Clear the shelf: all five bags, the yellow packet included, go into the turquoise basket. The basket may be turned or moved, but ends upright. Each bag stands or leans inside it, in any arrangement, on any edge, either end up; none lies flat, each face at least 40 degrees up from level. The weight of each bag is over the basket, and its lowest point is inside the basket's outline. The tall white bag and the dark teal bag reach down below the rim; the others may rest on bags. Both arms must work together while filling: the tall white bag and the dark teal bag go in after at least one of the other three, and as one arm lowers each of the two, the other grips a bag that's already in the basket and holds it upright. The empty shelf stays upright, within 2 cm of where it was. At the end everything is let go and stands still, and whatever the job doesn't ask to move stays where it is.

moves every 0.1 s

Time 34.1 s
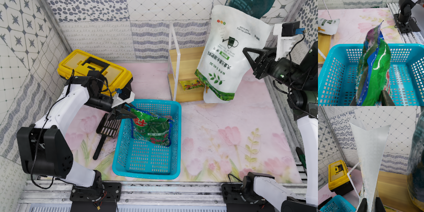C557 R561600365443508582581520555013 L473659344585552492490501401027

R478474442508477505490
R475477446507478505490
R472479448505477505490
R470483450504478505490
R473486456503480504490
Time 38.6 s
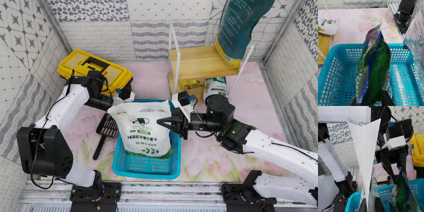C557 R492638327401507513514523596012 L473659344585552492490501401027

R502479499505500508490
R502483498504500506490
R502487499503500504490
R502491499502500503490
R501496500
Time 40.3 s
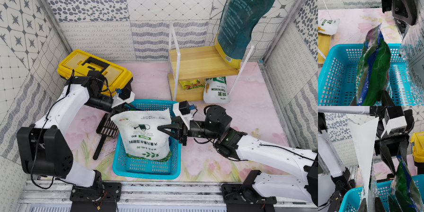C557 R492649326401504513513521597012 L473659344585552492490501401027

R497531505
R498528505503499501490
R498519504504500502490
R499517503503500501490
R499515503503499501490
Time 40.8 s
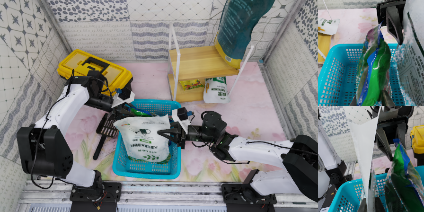C557 R492660327401504513513521597012 L473659344585552492490501401027

R499516503
R499518504
R500517503
R500515502
R500516502
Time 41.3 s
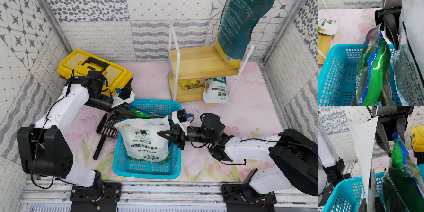C557 R492663328401502512512520597012 L473659344585552492490501401027

R500515502
R500517503
R500520503
R500519503499501497490
R500519502498502496490
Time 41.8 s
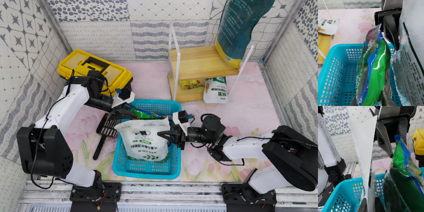C557 R492664328401499510510518598012 L473659344585552492490501401027

R500519503498502495490
R500519504497502495490
R501519505497502495490
R500519504497502495490
R500519503497502495490
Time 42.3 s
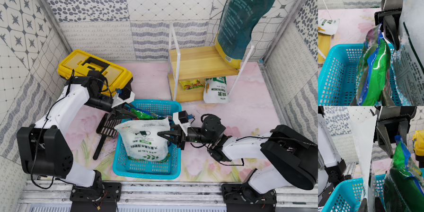C557 R492663328401498510509517598012 L473659344585552492490501401027

R500519503497502495490
R500518503497502494490
R501518503497502494490
R501519504497502494490
R501518503497502494490
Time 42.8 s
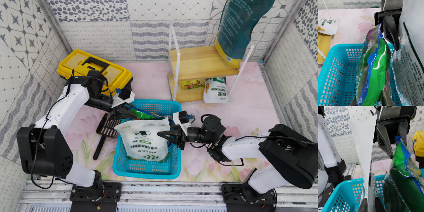C557 R492663328401497510509517598012 L473659344585552492490501401027

R500516502497502494521
R500515502497502494521
R502511502496502494517
R505508502494502494500
R518505500493502494500
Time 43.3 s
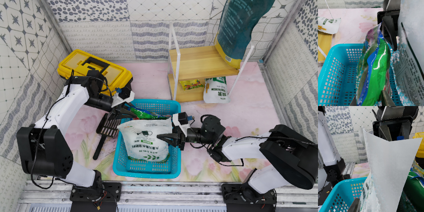C557 R492663328401498510510514599031 L473659345585552493491500400027

R530502499493502495500
R541506493494503496500
R542513485493502496500
R532520479492499495500
R532520481492503495500
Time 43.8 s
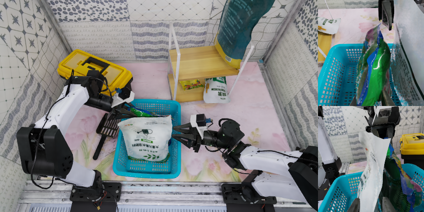C557 R507662327402497520520512597032 L473659345585552493491501400027

R535518485493508496500
R541506504494514496500
R541494524493518496500
R538486539491520494500
R534482542489518494500
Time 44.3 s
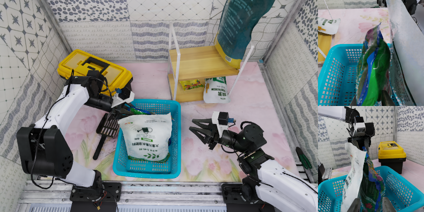C557 R524653334410493543543507590032 L473659345585552492490501400027

R533477540489517495500
R534475538488516496500
R534474534488515496500
R534470532489514497500
R535470531489514498500
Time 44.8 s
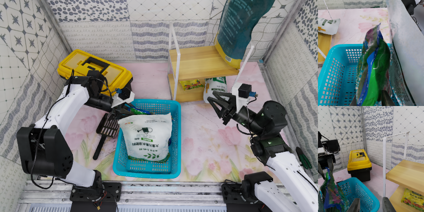C557 R541634351427494568567505574032 L473659345585552492490501400027

R535471531489515498500
R536472531489515499500
R537471531490516499500
R540470531490516500500
R541467530491517501500
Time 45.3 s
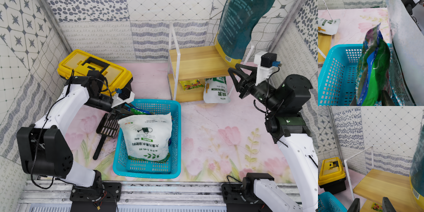C557 R559616367446497584584505554032 L473659345585552492490501401027

R541466529492517501500
R541468529492517501500
R542471528492517502500
R542472528493517502500
R533481520492513503500
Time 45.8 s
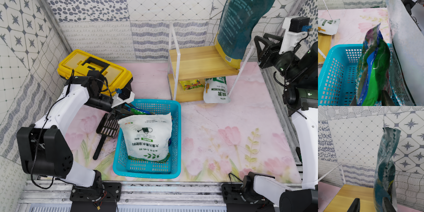C557 R577598380469496595595503531032 L473659345585552492490502401027

R524489514492509503500
R511501505492504503500
R504507500493501503500
R499510497493499503500
R498509497494499503500
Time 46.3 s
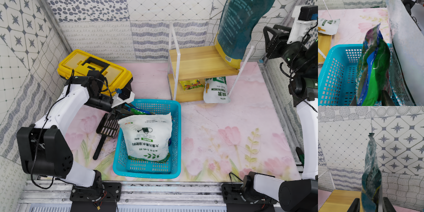C557 R583594383476498597597503524032 L473659345585552492490502401027

R498509497494498503500
R497508496494498503500
R497507496495498503500
R497504497496498503500
R497500497498499502500
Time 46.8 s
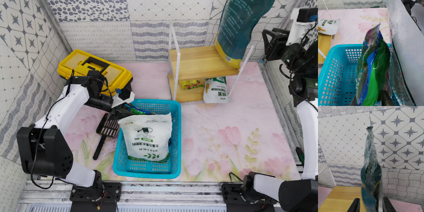C557 R583597383477502597597506523032 L473659345585552492490502401027

R497498497
R498497498
R498498498
R498497498
R499497498
R499497498
R499497499
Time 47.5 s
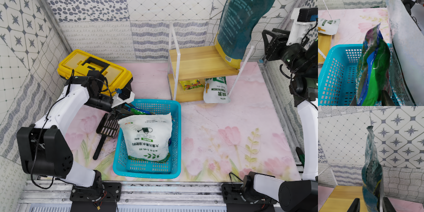C557 R583597383476503597597508524032 L473659345585552492490502401027

R499498499
hold
hold
R498499506501500500528
R496500512501499500528
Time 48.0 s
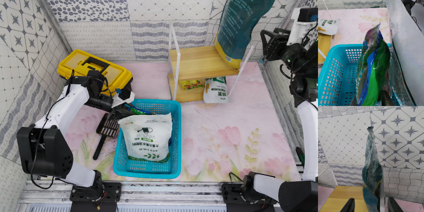C557 R582596382476502597597507524052 L473659345585552492490502401027

R491501525501499500515
R487503538
R490506535
R494507534
R497503529
